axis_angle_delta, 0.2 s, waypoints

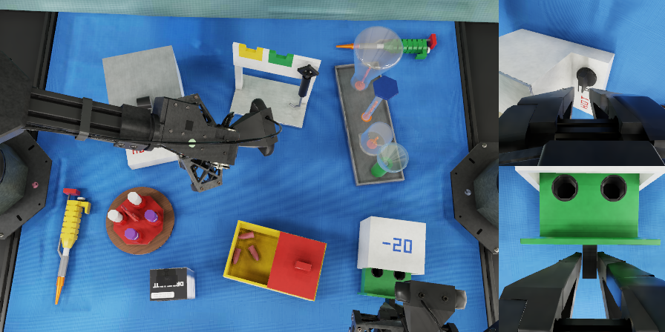R -195 -234 57, 51 -5 -86, -10 -99 0, 10. L 77 124 78, 33 40 -86, -85 -27 -45, 16. Camera -180 4 819, 27 0 -96, 3 -100 1

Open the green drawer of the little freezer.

right position: -1.0 0.1 -0.1; rotation: 0.42 0.91 -0.05 0.8; gripper: 0.0
left position: 0.0 0.0 0.0; rotation: 0.78 0.29 -0.56 0.1; gripper: 1.6
